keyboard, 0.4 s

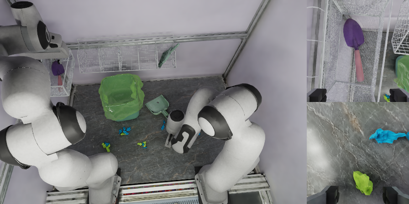R 118 1119 379, 0 100 -1, 35 1 94, 53. L -499 684 593, -13 99 -7, 97 14 18, 75. Camera 1146, 0 88 48, 100 0 0

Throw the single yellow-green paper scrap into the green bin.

R> f4 x13 L> z3
